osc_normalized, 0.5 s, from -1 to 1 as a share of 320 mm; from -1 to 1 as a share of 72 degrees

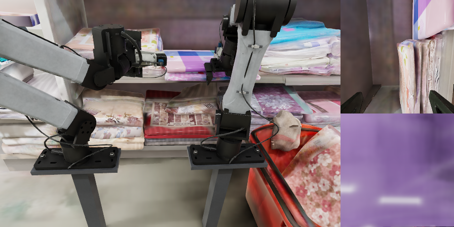R 310 -256 -11, 34 1 -94, 3 -100 0, 92. L 272 50 122, 96 -28 0, 0 1 -100, 92. Camera -415 3 319, 84 -8 -54, -8 -100 3

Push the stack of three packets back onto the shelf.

[0.185, -0.006, 0.007, 0.003, -0.009, 0.002, -1.00, 0.000, 0.000, 0.000, 0.000, 0.000, 0.000, -1.00]
